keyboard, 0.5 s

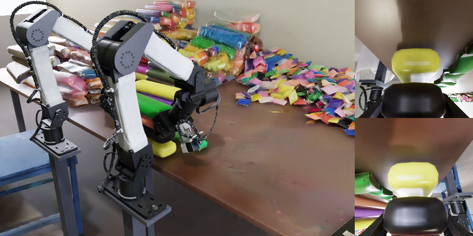R -42 450 917, -43 80 42, -72 -2 -70, 69. L -199 451 1079, 39 82 -41, 73 0 68, 70. Camera 529, 0 40 92, 100 0 0

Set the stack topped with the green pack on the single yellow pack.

R> x24 L> s1 x25
